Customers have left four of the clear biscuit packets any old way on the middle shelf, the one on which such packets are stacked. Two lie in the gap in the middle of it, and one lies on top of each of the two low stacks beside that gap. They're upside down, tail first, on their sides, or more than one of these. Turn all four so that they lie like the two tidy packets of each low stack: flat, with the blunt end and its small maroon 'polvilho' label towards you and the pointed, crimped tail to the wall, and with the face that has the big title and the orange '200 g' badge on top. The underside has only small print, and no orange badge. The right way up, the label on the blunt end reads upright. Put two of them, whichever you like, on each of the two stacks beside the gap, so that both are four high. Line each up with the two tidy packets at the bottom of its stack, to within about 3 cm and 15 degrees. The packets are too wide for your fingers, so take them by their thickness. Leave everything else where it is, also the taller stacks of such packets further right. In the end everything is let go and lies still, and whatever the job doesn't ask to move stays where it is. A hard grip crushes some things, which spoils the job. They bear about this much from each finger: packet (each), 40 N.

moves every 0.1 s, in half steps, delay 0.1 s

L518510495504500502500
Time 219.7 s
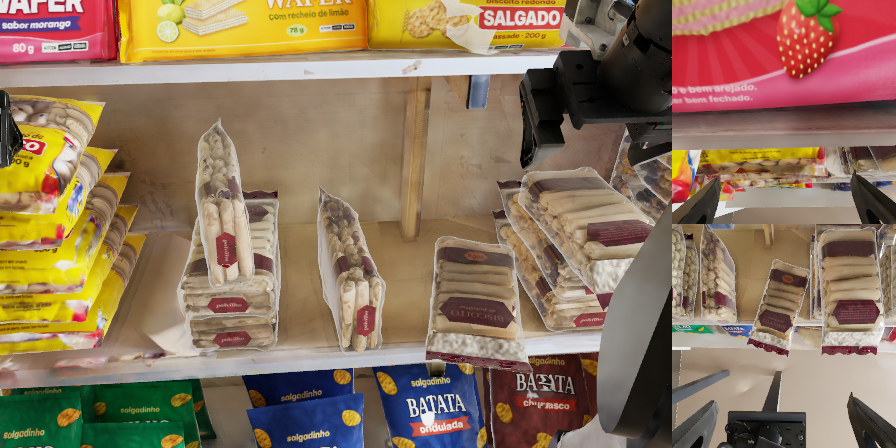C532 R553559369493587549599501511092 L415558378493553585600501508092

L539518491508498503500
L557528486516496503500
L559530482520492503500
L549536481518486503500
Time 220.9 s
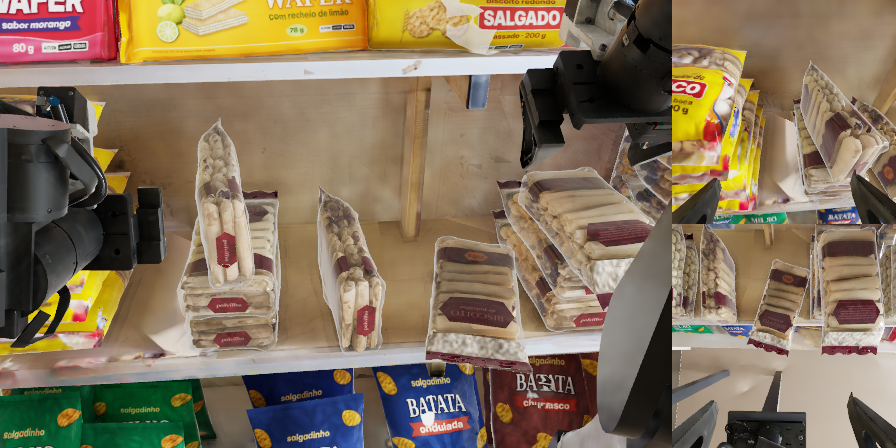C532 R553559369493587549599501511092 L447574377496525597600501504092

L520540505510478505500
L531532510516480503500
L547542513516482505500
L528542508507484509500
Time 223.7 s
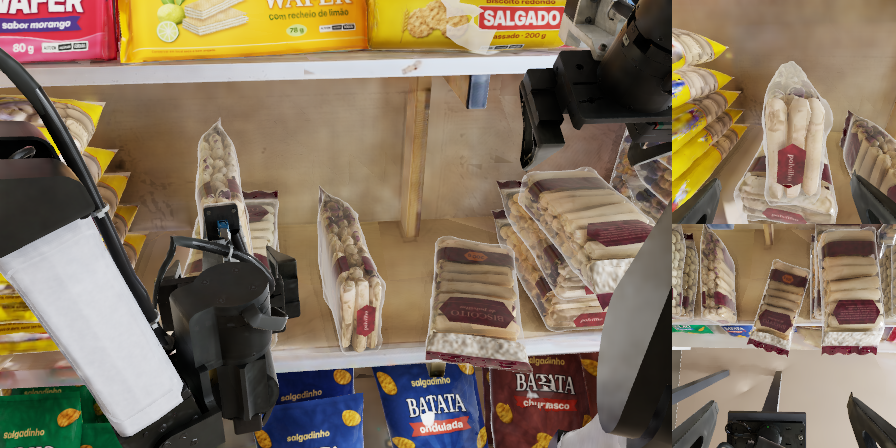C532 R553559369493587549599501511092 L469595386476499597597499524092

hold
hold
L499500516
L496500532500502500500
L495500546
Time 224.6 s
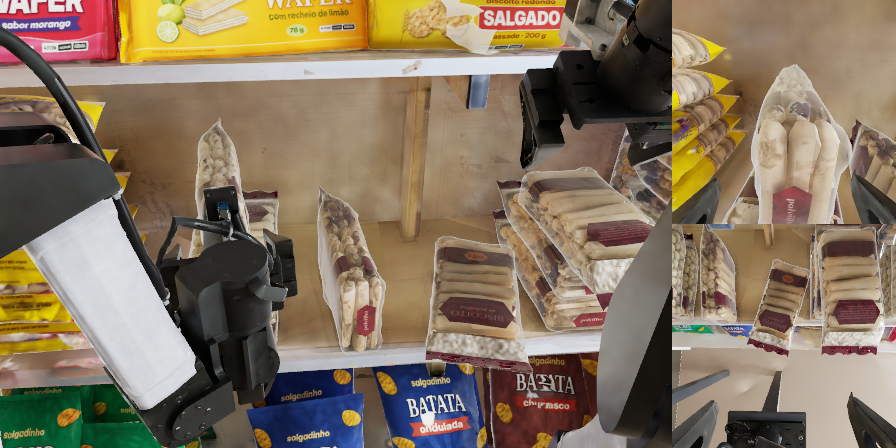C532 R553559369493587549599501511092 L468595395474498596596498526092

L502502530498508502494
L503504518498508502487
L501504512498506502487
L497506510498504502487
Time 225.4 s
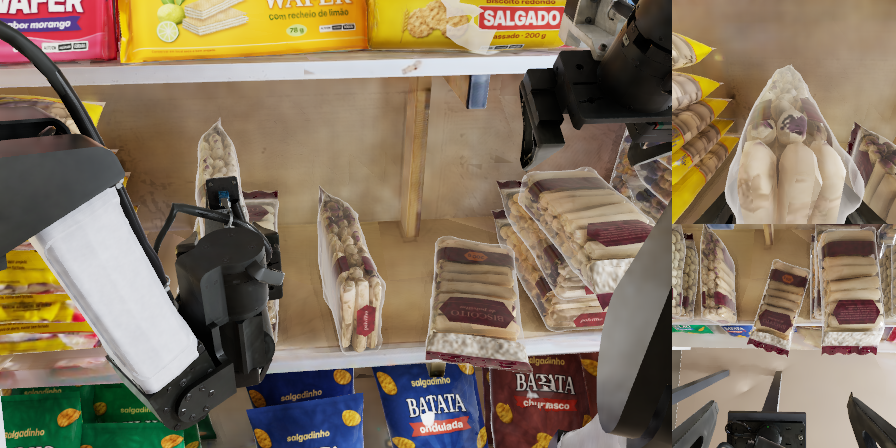C532 R553559369493587549599501511092 L468595399477499597597499523059

L500504504500502500487
L498502502500500500487
L496504500500500500487
L498502500500498500494
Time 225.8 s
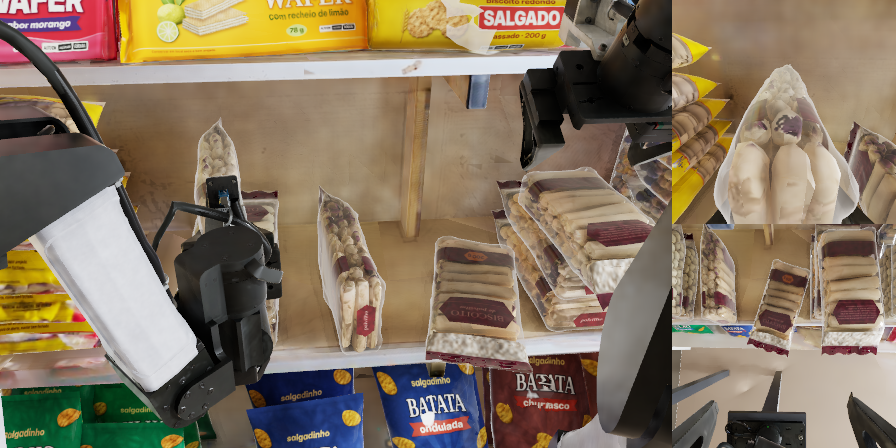C532 R553559369493587549599501511092 L468595400478499597597499522051

L498502500500498500494
L498488496500498500494
L498474494500498500504
L499452490
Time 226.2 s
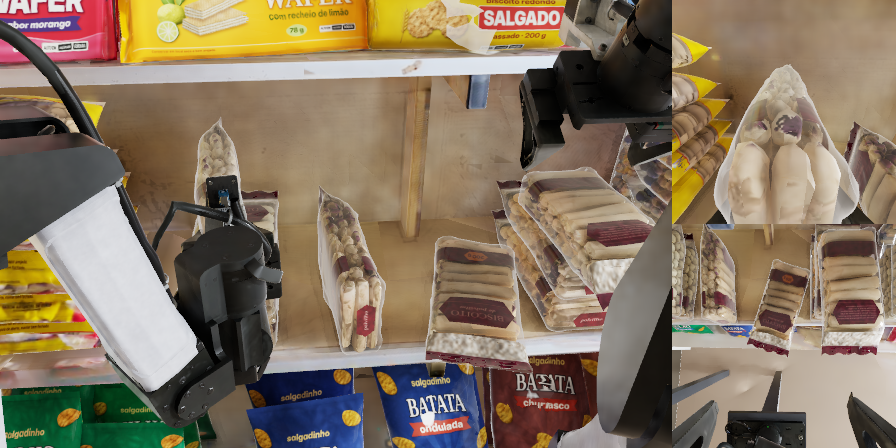C532 R553559369493587549599501511092 L468595400478499597597500522051

L497434486
L499420484506500494500
L503404484511500491500
L505412488513498487500
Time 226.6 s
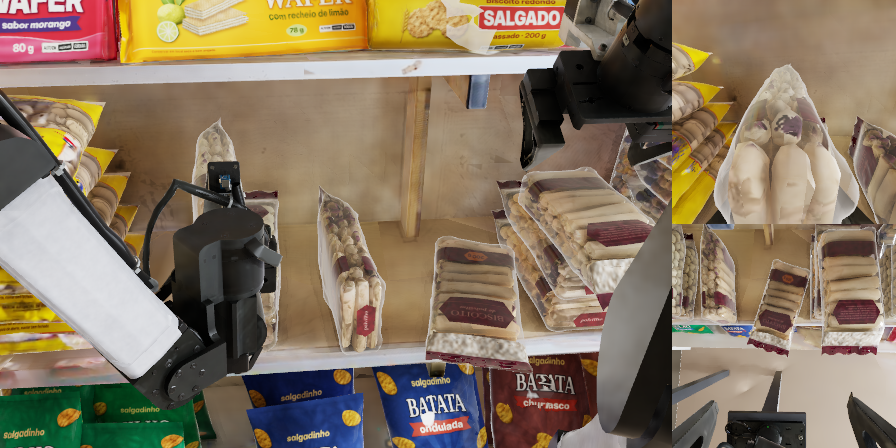C532 R553559369493587549599501511092 L467592399478504597597507522051

L505428492515498487500
L505450492513498489500
L505460490511498491500
L505460490511498491500
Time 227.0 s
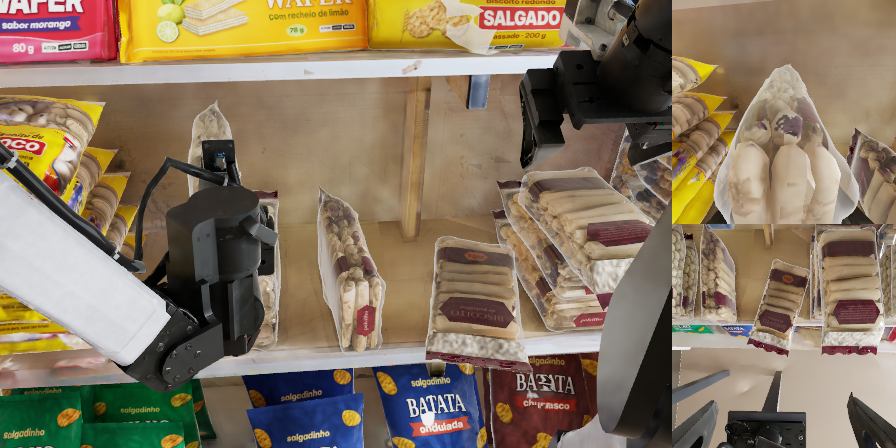C532 R553559369493587549599501511092 L467587398478503597597505522051

L505460492511498491500
L502462494509498491500
L502472496507498492500
L502486498
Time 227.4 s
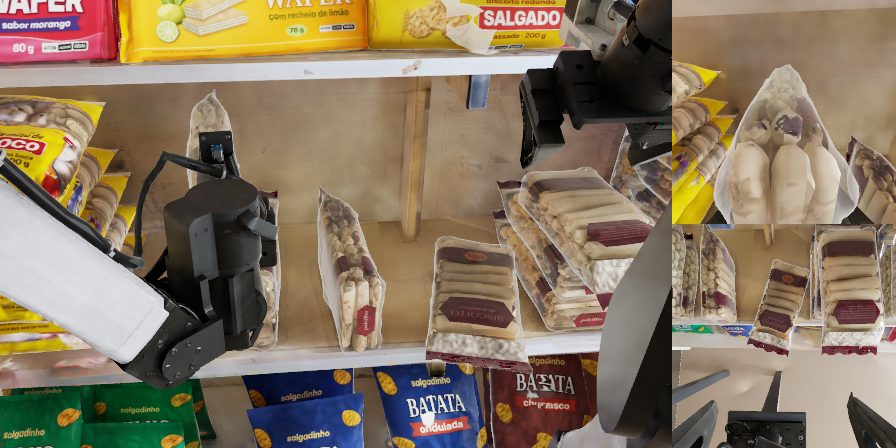C532 R553559369493587549599501511092 L467583398477500597597501523051

hold
hold
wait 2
L502506498503504484500
L500510494504504468500
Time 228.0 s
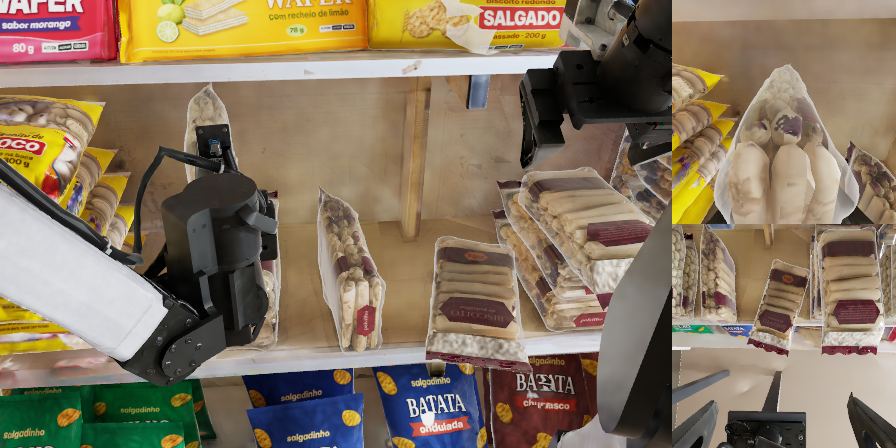C532 R553559369493587549599501511092 L467581397476499597597499524051

L501514490507506454500
L501514486507506448500
L499518484508506444500
L497526482506508444500
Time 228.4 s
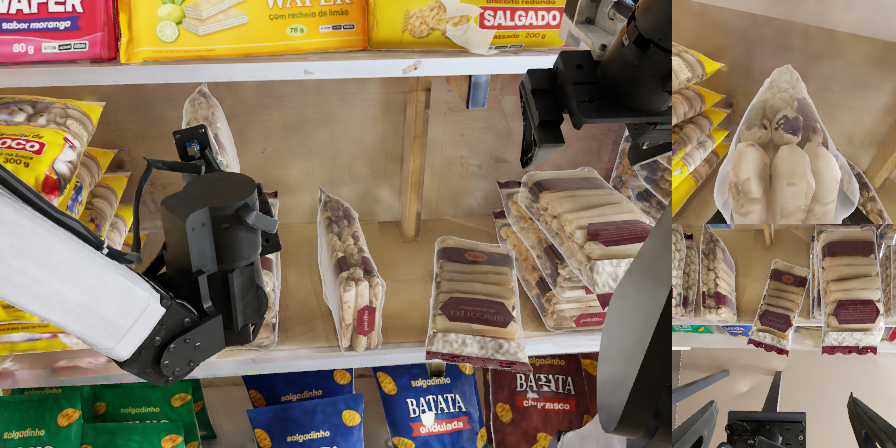C532 R553559369493587549599501511092 L468581397477499597595478522051

L495532482506508444500
L497534482506508446500
L499532482506510446500
L499530482506510444500
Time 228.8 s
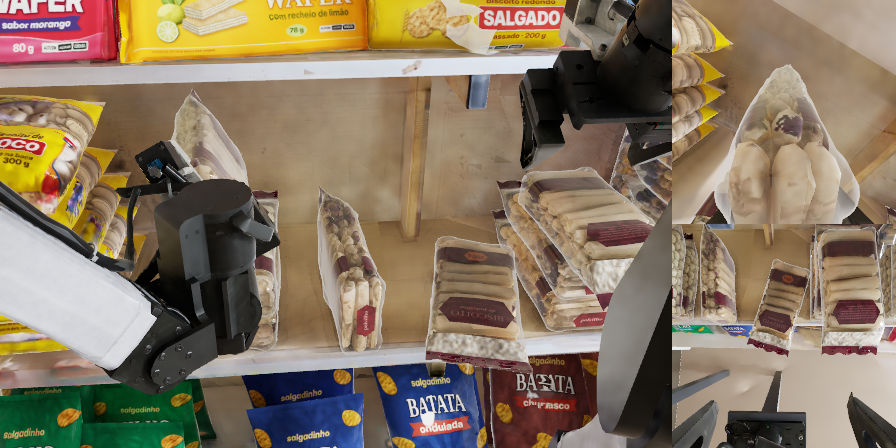C532 R553559369493587549599501511092 L467582395478501598585451519051

L499526482506510444500
L501526482506510444500
L501530480504510444500
L501532480504510444500
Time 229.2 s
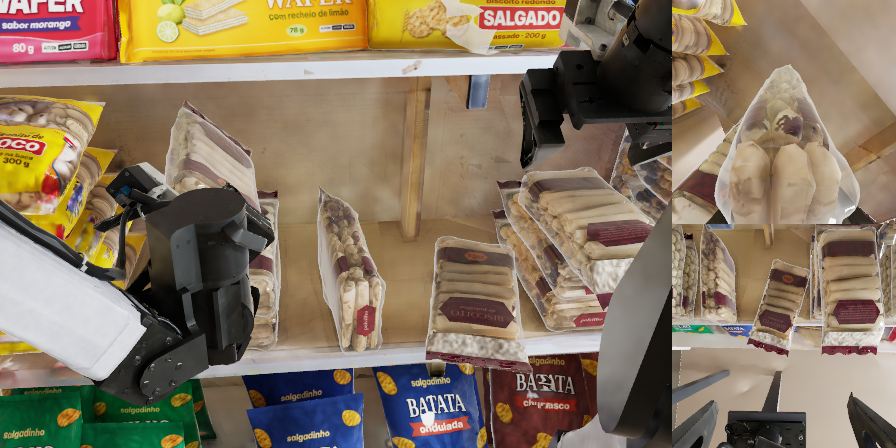C532 R553559369493587549599501511092 L467583393481501598568429515051

L501532480502510444500
L501534482502510444500
L499534482502510444500
L499536480502510446500
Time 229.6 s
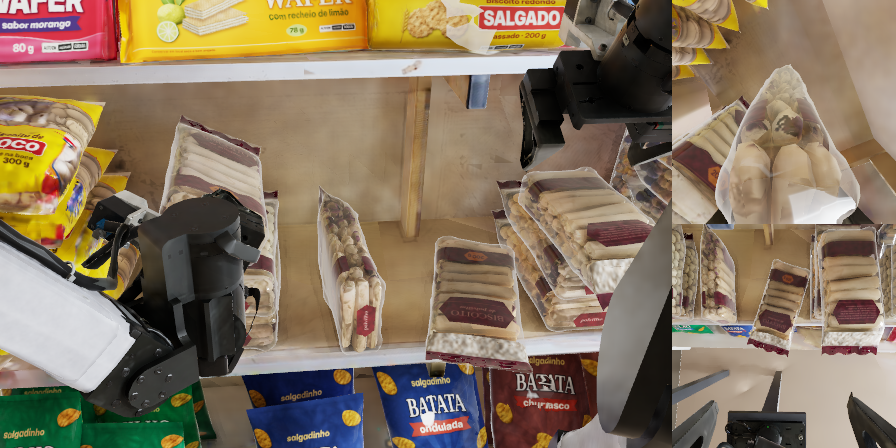C532 R553559369493587549599501511092 L466585391483503599546412510051

L499536480502510446500
L501534480502508444500
L501530486499508460500
L501530486498508466500
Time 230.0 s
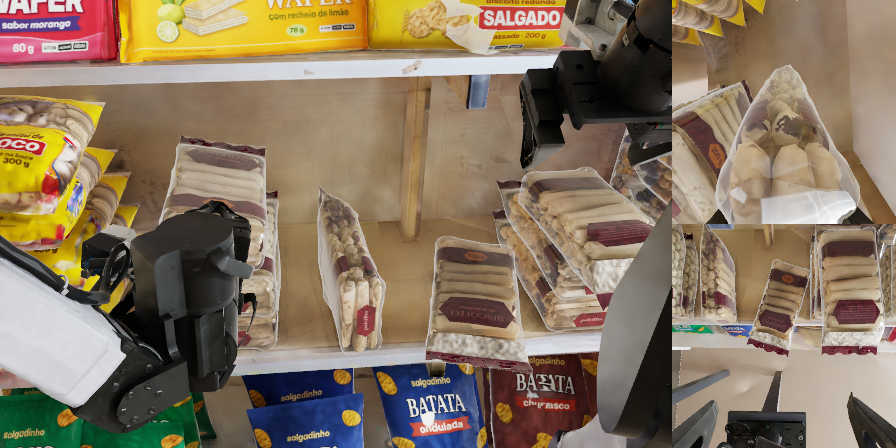C532 R553559369493587549599501511092 L466587389487504599521402507051

L499532486496508468500
L497540486496508466500
L499534488496506476500
L499530490495506486500
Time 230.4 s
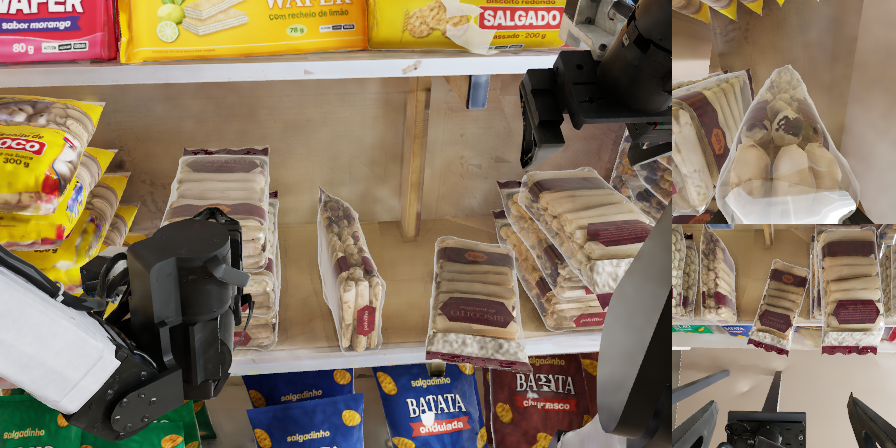C532 R553559369493587549599501511092 L466589388489505599503400506051

L499526492494504496500
L499526492494504500500
L499526492496504502500
L497524492496504504500
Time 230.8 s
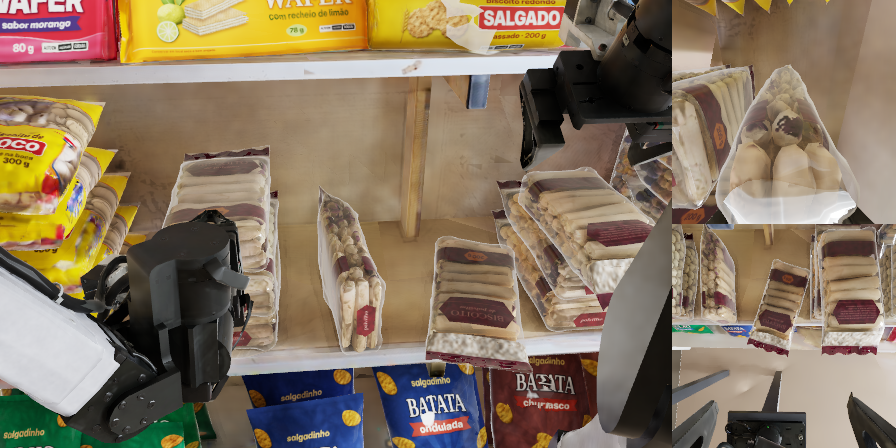C532 R553559369493587549599501511092 L466590388489506599497400505051

L498520494496504504500
L500514496
L500508498
L500506498
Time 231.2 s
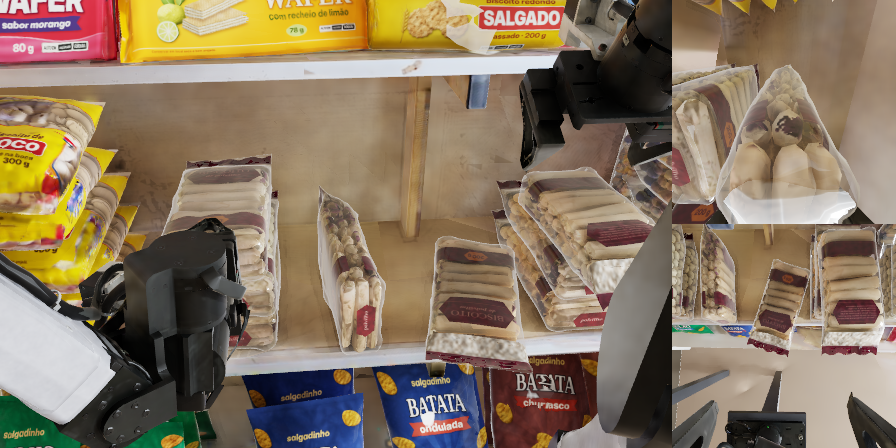C532 R553559369493587549599501511092 L466592387491507599498400507051

L498504500
L498502500
hold
hold
hold
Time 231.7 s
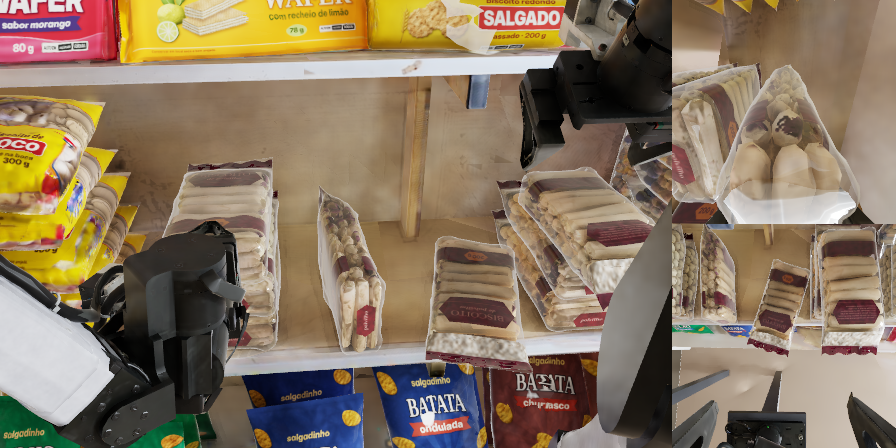C532 R553559369493587549599501511092 L466592387492507599499400507051

hold
L502512500504498500500
L506524502508498501500
L506538502504498506500
L502546500497498512500
L498526498497498510500
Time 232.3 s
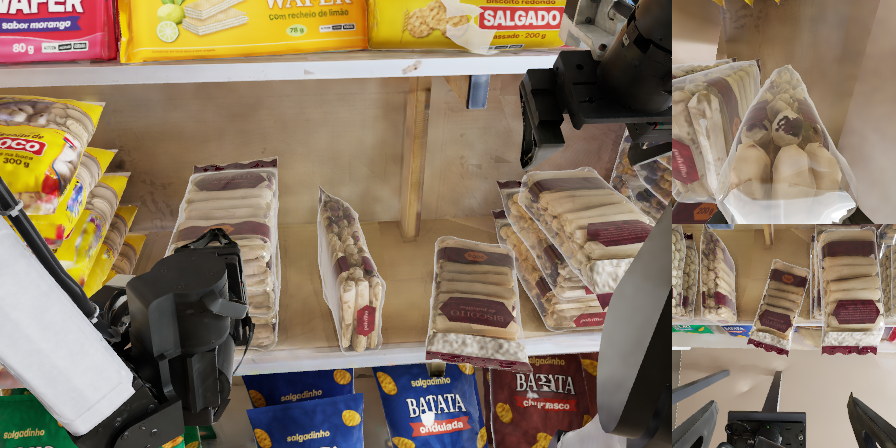C532 R553559369493587549599501511092 L468596387492504600496400504051

L496512498500498506500
L496502498500498504540
L498502500500498504540
L498502500500498504523
